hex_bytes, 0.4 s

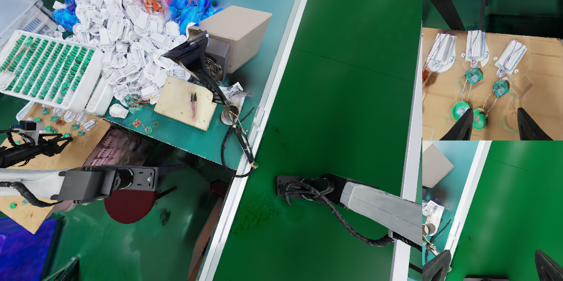R 363 136 184, 0 90 44, 100 3 -5, 94. L -701 524 107, 19 76 63, 94 3 -33, 50. Camera 442, -2 99 17, 100 2 0

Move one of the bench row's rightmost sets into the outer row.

80080080080080080000087081488D73D82F8AF750
